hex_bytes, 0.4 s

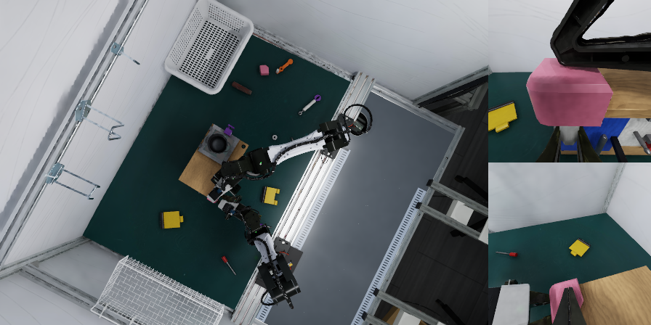R -110 1151 -72, -63 46 -62, -71 -2 71, 0. L -107 1240 -78, -85 11 51, 52 0 86, 18. Camera 1378, 0 100 4, 100 0 0

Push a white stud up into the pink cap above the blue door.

800807800800800800FFF8037FD7FA800800800FFF
